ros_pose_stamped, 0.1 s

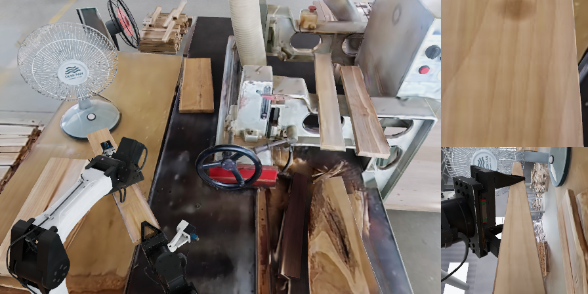R 279 17 208, 81 58 2, 1 1 -100, 22. L 442 140 210, 51 37 -78, 57 -82 -1, 80. Camera -157 -225 1019, 68 5 -73, 7 -100 0
right_pose: {position: {x: 0.2790, y: 0.0170, z: 0.2082}, orientation: {x: -0.624, y: 0.320, z: -0.326, w: 0.634}}
right_gripper: {position: 0.0221}
left_pose: {position: {x: 0.4420, y: 0.1404, z: 0.2104}, orientation: {x: -0.900, y: -0.280, z: -0.317, w: 0.106}}
left_gripper: {position: 0.0802}

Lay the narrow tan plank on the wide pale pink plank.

right_pose: {position: {x: 0.2786, y: 0.0166, z: 0.2204}, orientation: {x: -0.608, y: 0.311, z: -0.335, w: 0.649}}
right_gripper: {position: 0.0000}
left_pose: {position: {x: 0.4418, y: 0.1407, z: 0.2104}, orientation: {x: -0.900, y: -0.281, z: -0.317, w: 0.106}}
left_gripper: {position: 0.0589}
